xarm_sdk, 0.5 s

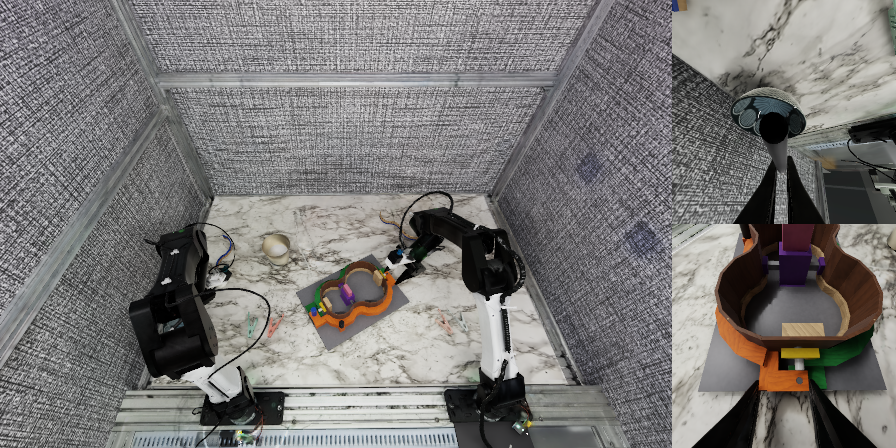R 361 -114 33, -33 62 -71, 87 49 2, 47. L 209 458 125, -28 32 -90, -60 -79 -10, 8. Camera -127 75 880, 64 -1 -77, -1 -100 0
right.set_servo_cartesian([361.1, -114.5, 32.5, 178.2, -45.0, 120.7])
right.set_gripper_position(434)
left.set_servo_cartesian([208.7, 457.8, 124.7, -173.5, 24.4, -34.4])
left.set_gripper_position(78)

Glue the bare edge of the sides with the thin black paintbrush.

right.set_servo_cartesian([361.6, -119.3, 33.8, 179.0, -43.3, 120.4])
right.set_gripper_position(22)
left.set_servo_cartesian([215.1, 487.7, 113.9, -168.5, 29.8, -34.1])
left.set_gripper_position(0)
